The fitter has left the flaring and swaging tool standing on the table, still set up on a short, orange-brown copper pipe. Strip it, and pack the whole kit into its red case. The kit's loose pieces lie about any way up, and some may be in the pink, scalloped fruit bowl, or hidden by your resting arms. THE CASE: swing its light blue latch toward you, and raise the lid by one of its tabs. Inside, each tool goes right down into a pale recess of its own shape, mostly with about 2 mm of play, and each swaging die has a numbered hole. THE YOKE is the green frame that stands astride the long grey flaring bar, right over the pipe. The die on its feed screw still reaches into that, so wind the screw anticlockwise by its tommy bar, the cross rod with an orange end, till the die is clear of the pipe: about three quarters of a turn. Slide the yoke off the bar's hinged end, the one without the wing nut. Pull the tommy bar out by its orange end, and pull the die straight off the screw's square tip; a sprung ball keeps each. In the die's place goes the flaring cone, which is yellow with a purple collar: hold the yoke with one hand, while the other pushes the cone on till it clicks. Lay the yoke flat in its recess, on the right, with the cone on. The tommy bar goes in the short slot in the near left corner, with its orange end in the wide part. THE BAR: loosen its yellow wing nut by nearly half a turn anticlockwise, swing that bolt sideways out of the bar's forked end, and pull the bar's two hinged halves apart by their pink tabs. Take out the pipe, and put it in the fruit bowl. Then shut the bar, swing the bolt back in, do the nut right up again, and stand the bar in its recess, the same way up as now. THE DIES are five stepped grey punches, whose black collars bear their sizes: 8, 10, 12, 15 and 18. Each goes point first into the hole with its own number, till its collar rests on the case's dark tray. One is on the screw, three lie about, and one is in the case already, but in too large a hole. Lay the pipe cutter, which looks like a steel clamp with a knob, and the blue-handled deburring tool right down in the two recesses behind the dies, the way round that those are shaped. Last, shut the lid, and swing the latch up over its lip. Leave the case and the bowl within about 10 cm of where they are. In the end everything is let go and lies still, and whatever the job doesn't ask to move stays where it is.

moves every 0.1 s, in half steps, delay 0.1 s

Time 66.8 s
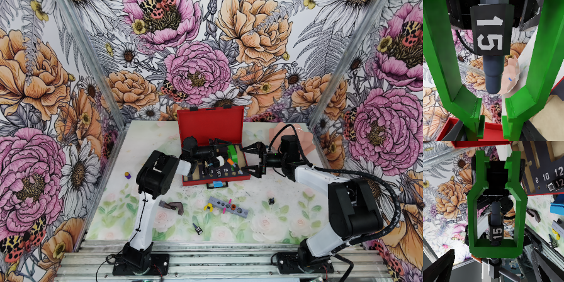C550 R534668369402516511511594466092 L526679394599493513511593465052

R477506509
R484504514500504500500
R486502515
R486502515
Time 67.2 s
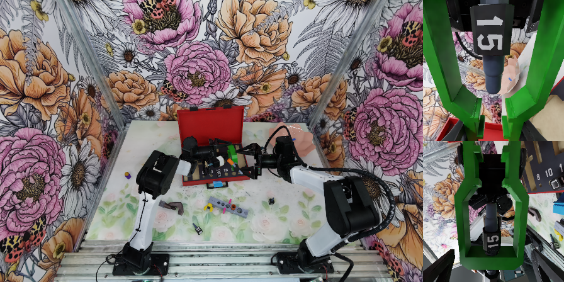C550 R530670369402516509512593465092 L526679394599493513511593465052

R485500512
R486498513502506500500
R492496513502506500500
R498496514502506500500
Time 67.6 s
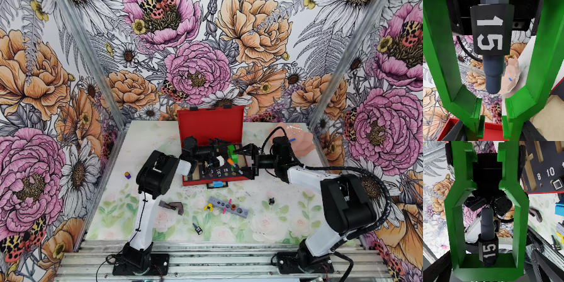C550 R527671369402516508512593464092 L526679394599493513511593465052

R501496512502506498500
R501496512
R501498510
R501496510
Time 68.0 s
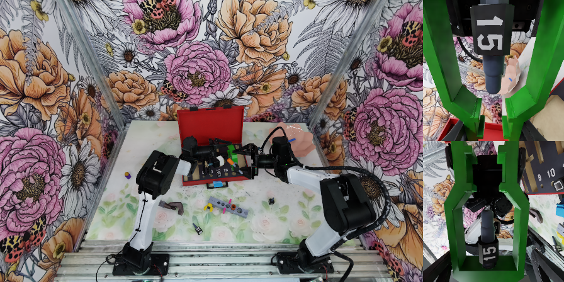C550 R527671370402516509511593464092 L526679394599493513511593465052

R501496508
R501496506
R500494504
R500494504
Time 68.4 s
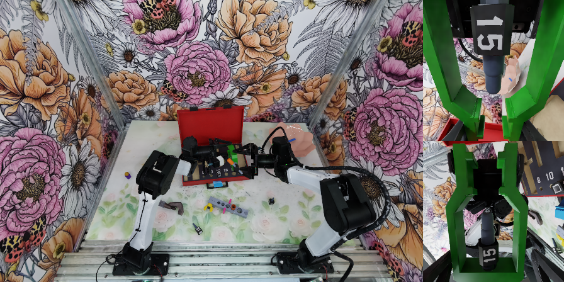C550 R527671370402516511511593464092 L526679394599493513511593465052

R500494502
R500494502
R500496500
hold
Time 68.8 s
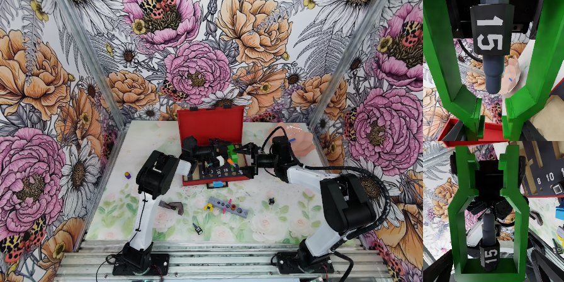C550 R527671371402516511511593464092 L526679394599493513511593466052

hold
R500498500502500500460
R500498500502500500460
R500500498500500500460
